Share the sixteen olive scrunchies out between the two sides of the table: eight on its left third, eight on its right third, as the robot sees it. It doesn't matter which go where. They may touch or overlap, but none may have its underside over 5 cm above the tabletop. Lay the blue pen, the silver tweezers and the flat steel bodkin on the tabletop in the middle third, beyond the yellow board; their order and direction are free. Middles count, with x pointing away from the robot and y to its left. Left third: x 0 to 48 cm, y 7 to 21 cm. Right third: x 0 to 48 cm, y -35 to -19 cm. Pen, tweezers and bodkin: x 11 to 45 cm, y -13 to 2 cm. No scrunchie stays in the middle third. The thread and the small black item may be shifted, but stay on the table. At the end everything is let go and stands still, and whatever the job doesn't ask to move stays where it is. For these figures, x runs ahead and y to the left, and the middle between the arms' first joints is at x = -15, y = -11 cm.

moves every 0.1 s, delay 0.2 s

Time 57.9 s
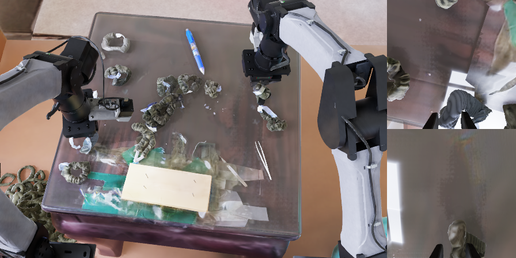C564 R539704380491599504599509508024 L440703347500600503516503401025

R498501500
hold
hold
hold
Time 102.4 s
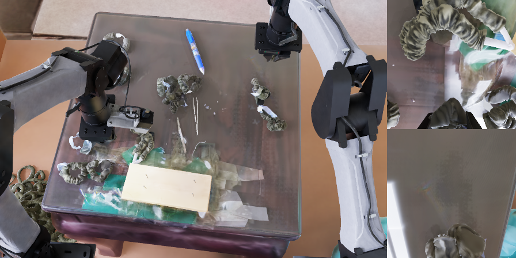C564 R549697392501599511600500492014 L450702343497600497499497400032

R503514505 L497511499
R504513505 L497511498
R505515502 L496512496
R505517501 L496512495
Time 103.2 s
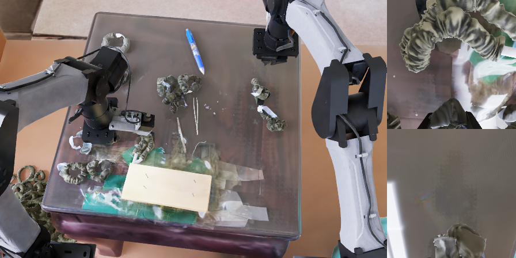C564 R548702395500599514600501493021 L451706344499600501498501400037

R505509499499499499521 L495506493498499500513
R505505500 L495506493
R505505500 L495506493
R505505499 L495506493
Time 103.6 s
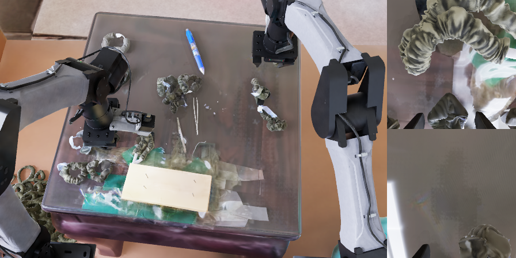C564 R548704395500599513600501493050 L451707344499600501498501400053

R505503500 L497505493
R504501500 L499503496
R503501500
hold
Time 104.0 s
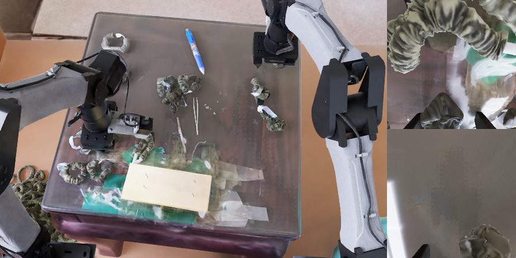C564 R549704395500599513600500494050 L449708343498600499499499400053

hold
hold
hold
R499484498 L501488499
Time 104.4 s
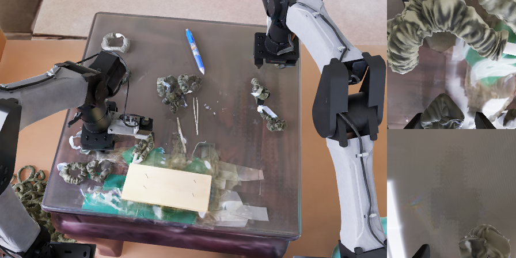C564 R549705394500599512600500494050 L449708343498600499499499400053

R499470496 L501476500
R492455491500500501500 L500461500
R484443485501500502500 L500446501
R472455476500500503495 L493444499502498499539
R463466469500500503495 L485450494501496499539
R454470468502500504491 L480459489500495500519
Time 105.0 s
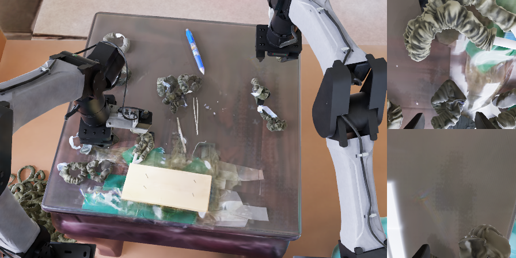C564 R549697394500599512600500494049 L450698345499600501499501400073

R451474471504501506491 L474466489500494500500
R452476477506502507491 L471468491502494500500
R455478481507503507494 L469470492503493499500
R454477483507504508500 L468471492504493499500
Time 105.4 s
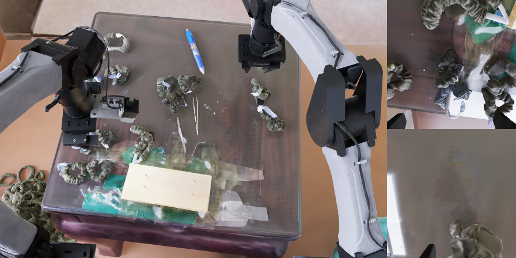C564 R535695383499600509600501497036 L442690343499600502508502400092

R452477482507503508500 L468473491503493499500
R452477482507503508500 L469475490503494500500
R452477481507503508500 L469476490503494499500
R452477480507504509500 L470475491503494499500
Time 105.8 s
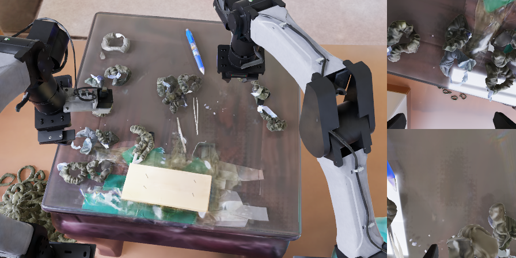C564 R521696376496599511600504498034 L429683343499600506519506402092

R453476481506504509500 L470475491504494499500
R466476487506504508500 L483479494503497499500
R469476490506503508500 L487479496504498499500
R472476490505503507500 L489479497504499498500
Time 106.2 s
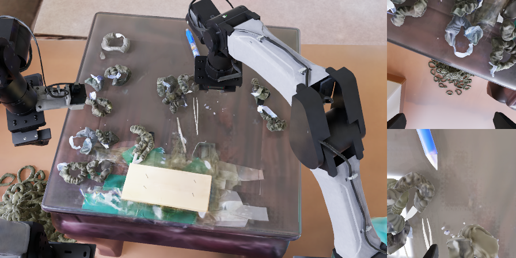C564 R509696370493599514600507498034 L419680341499600507527507404092

R471476489505503507500 L487478497504498498500
R471476488505502507500 L489478498505498499500
R473476490505502507500 L493480498504499499500
R480477493504502506500 L497483498504500499500
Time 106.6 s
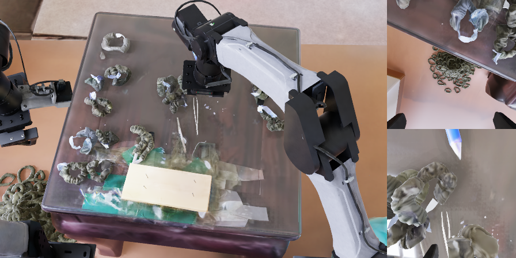C564 R503696368491598515600509497034 L414677341499600509531509405092

R484477495504503506500 L497483499504500499500
R484477495504502505500 L498483499504500499500
R483477494504502505500 L497483499504499498500
R481477493504501505500 L497482499504499498500
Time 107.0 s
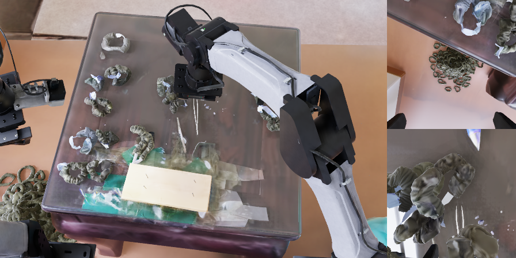C564 R501696367490598516599510496034 L412677340499600509532509406092

R481477494504501506500 L497482499504499499500
R483477495504501506500 L499483499504500499500
R486477498504501505500 L501484499504501499500
R488478499504502505500 L502485500504501499500
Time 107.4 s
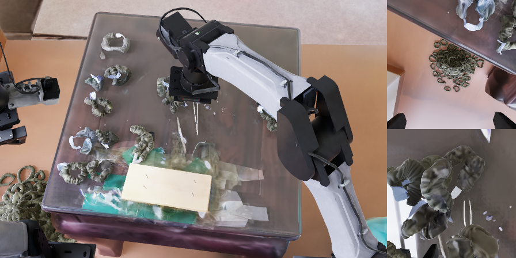C564 R498696365490598516599511496034 L410676340499600510534509406092

R489478499504501505500 L502485500503501499500
R489478499504501505500 L503485500503500499500
R489477499504501505500 L503485500503500499500
R490478499504501505500 L502488500503500499500
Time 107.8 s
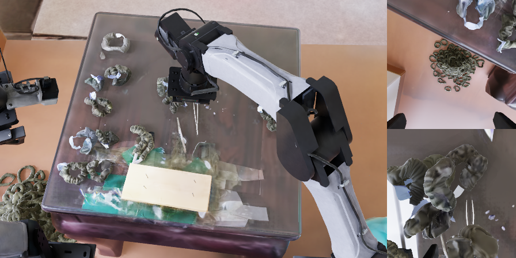C564 R498696365489598516599511496034 L410675340499599510533510406092

R492480501504501504500 L502493499
R496486503503501503500 L501498499
R498494503
hold
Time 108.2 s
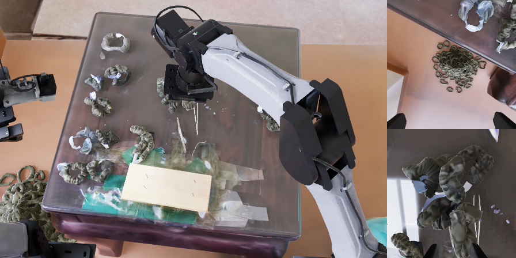C564 R495690364486597520599515495034 L411672340500599513534512407092

hold
hold
R500502501
R501503501
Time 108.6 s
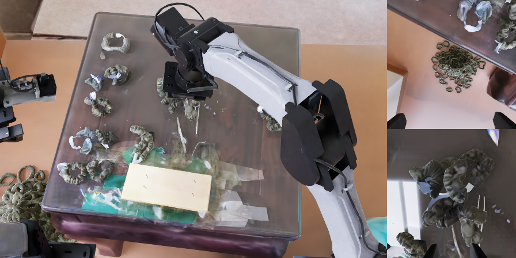C564 R495690364486597520599516495034 L411672340500599512534512407092

R501503500
R501503500
R501503500
R501503500
R501503500
R501503500
R500503500
R500503499
R500503499
R501503500
R501503500
R503505497497497497510
R506507493494494494510
R510511489490490489506
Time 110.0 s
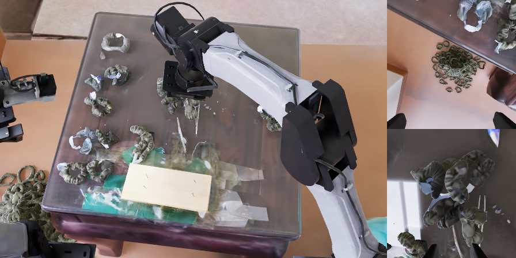C564 R495690365485597520599516495038 L411672340500599512534512407092

R515519483485486485500
R520532478482486483500
R523539474482487482500
R520541476485490486500
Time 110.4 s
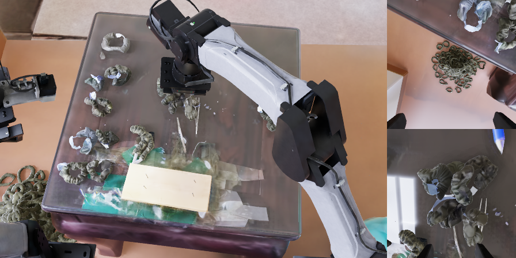C564 R495691364491599513600509505043 L411672340500599512534512407092

R515539482489493490500
R511533487492496493500
R509532489494497495500
R507530492495498496500
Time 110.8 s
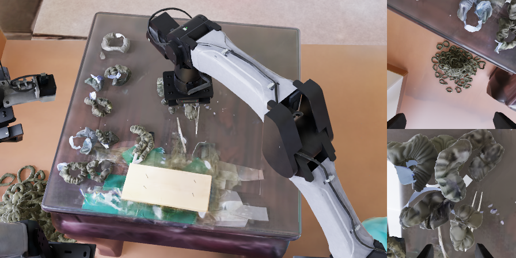C564 R498698361497600505599502510043 L411672340500599512534512407092

R506529493495498496500
R505522494496498497500
R505521493496498497500
R506520492495498496495
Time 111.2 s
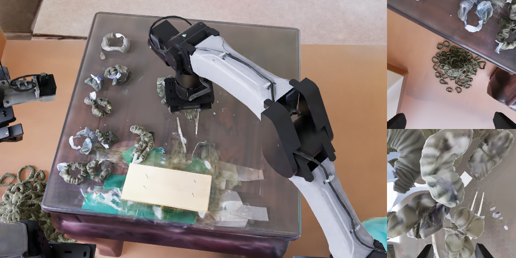C564 R498701361497600505599502510043 L411672340500599513534512407092

R507518491495498496495
R507516492495498496491
R507517492495499496491
R506515492495499496491
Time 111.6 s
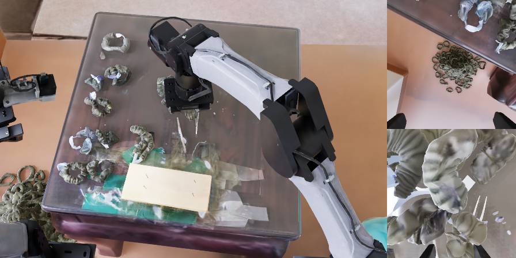C564 R498702361497600505599502511036 L411672340500599513534512407092

R505512493496499497491
R504506495497499498491
R503501496498500499491
R503500496499500499491
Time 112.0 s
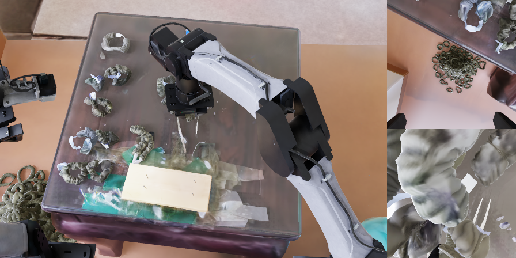C564 R498706360499600502599500512022 L411672340500599513534512407092

R503500497499500499491
R502500497499500499491
R502500497499500499491
R502500497499500499495
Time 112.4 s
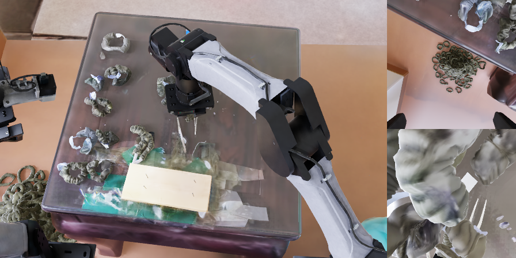C564 R499706360500600502599500512018 L411672340500599513534512407092

R502500497499500499495
R502500498499501499495
R502500497499501499506
R502491498
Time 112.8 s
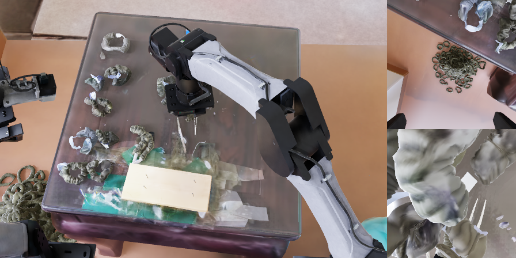C564 R499706360500600502599500512017 L411672340500599513534512407092

R502482497
R502469498
R500457500
R498455503
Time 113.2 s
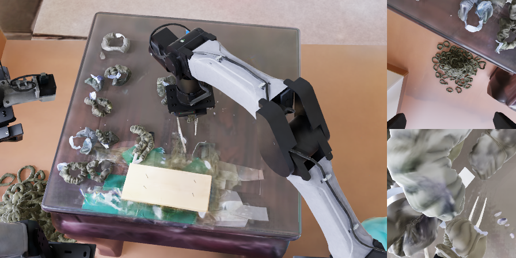C564 R500704358501600500599499512017 L411672340500599513534512407092

R501462500
R503475497
R504485496
R503490497
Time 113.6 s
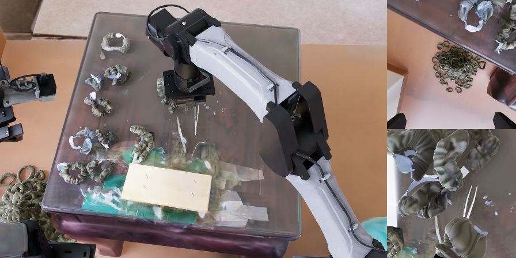C564 R498692360499600502599501512017 L411672340500599513534512407092

R501492499
R499492501
R498491502
R498492503
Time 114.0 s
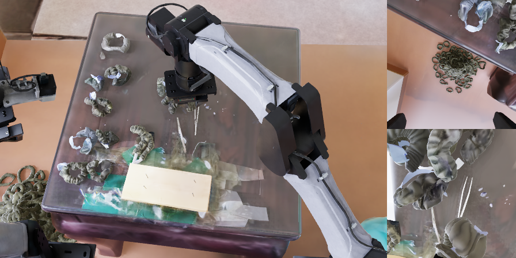C564 R500692359502600499599498512017 L411672340500599513534512407092

R497492503
R498493503
R499495502
R500497501
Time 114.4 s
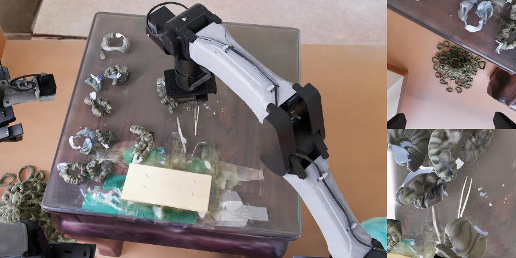C564 R499691359501600500599499512017 L411672340500599513534512407092

hold
hold
hold
hold
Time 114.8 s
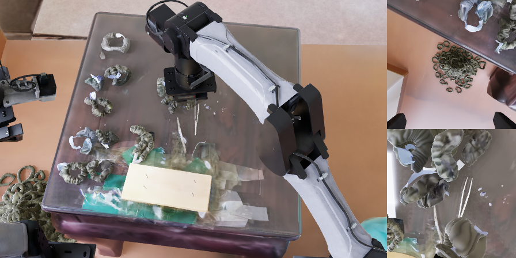C564 R499690359500600501599500512017 L411672340500599513534512407092

hold
R513501494
R526501487
R536497482
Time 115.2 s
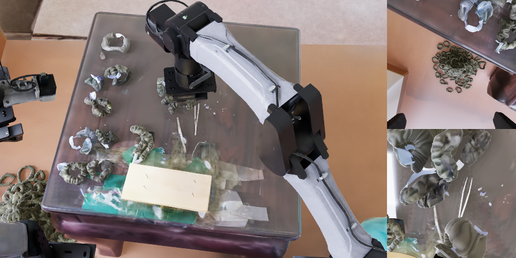C564 R500691359501600500599499512017 L411672340500599513534512407092

R534482491507499507500
R531476498510499510500
R531480497510498509500
R532487494508497507500
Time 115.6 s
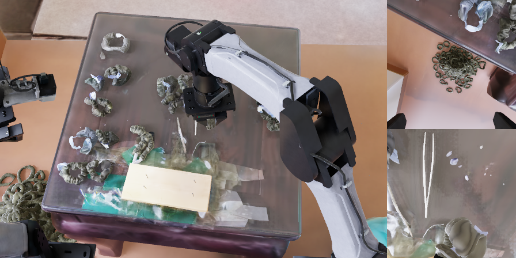C564 R514694348506600493599495510017 L411672340500599513534512407092

R533491491507497505500
R534491490507497505500
R535490490507497505500
R536490489507497505500
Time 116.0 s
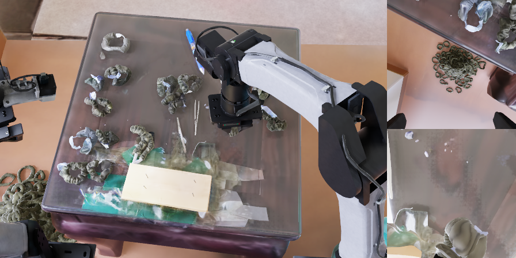C564 R527693341504600494599496509017 L411672340500599513534512407092

R536493489507497505500
R536498487507496504500
R534500488506496504500
R523508494506496504500
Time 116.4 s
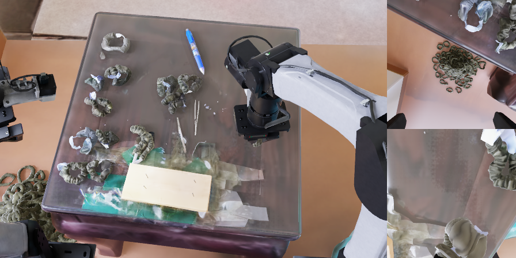C564 R540693334503600495600497509017 L411672340500599513534512407092

R513514500506496504500
R505517504506496503500
R503515505506497503500
R502512506506497503500
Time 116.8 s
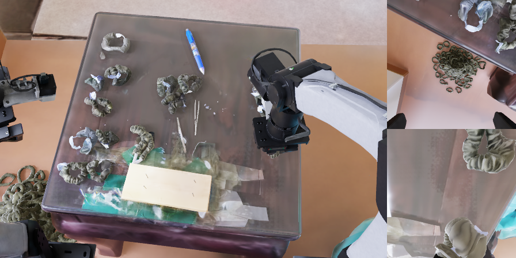C564 R545698331503600495599498510017 L411672340500599513534512407092

R502512505506498503500
R502511505505498502500
R502510505504498502500
R502510505504498502500
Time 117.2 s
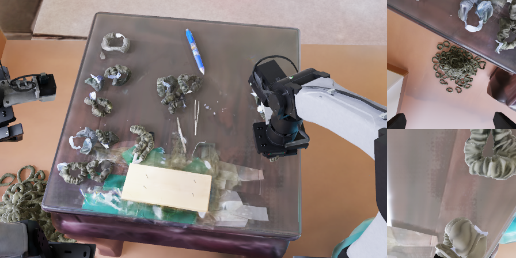C564 R545701332501600498599499510017 L411672340500599513534512407092

R502512503503498502500
R503512501
R503509501502498501532
R503507501502498501532
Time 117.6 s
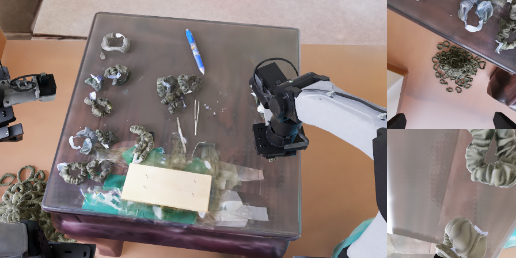C564 R545703333501600500599499510017 L411672340500599513534512407092

R503506501501498501518
R503506500
R503506500
R502505500
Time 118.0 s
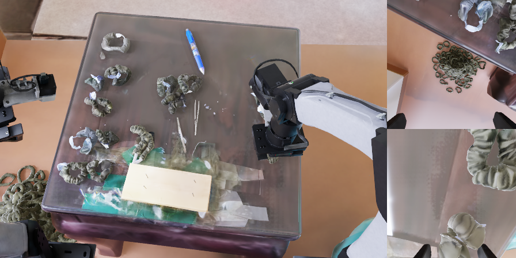C564 R545704333500600500599500511049 L411672340500599513534512407092

R501502500
R500501501
hold
hold
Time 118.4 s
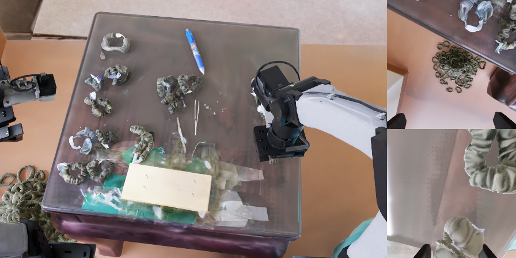C564 R545705333500600501599500512049 L411672340500599513534512407092

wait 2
R500485499
R500471499
R493455504501501500500
R485440511503502502500
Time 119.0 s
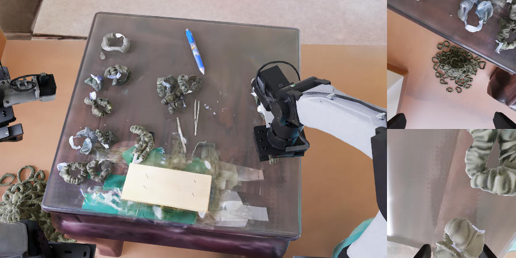C564 R546705332500600499599500513049 L411672340500599513534512407092

R473449516505504503495
R466465514504505504495
R462481510502505503491
R461491513501506503491
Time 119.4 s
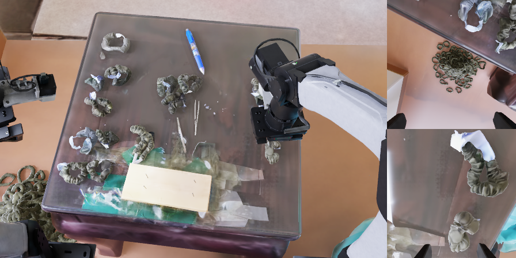C564 R538691340496600506599503511043 L411672340500599513534512407092

R460496517502508503492
R459495519503508504500
R456493521504508505500
R454492523505507506500
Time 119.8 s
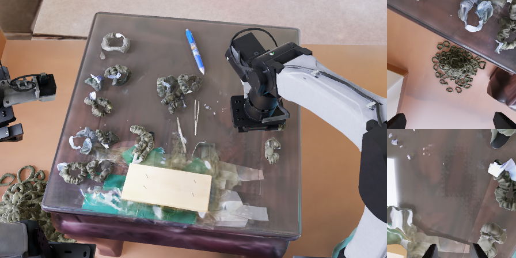C564 R529691345495600507600505507034 L411672340500599513534512407092

R454493524505507506500
R453493524506507506500
R453494524506507506500
R454494523506507506500
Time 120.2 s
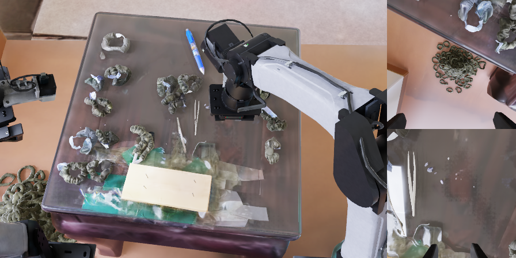C564 R517691352491599511600508502034 L411672340500599513534512407092

R466493517505506504500
R469493516504506504500
R471493515504506504500
R471494514504505503500
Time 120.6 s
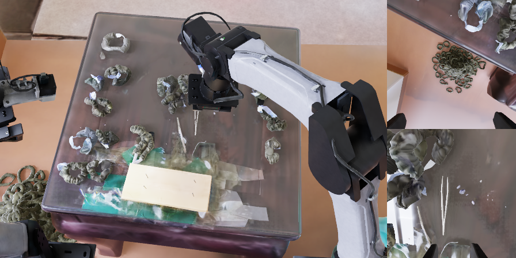C564 R507692358488598514599512498034 L411672340500599513534512407092

R474495510503504502500
R477495507503503502500
R483495505503503501500
R486495503502503501500
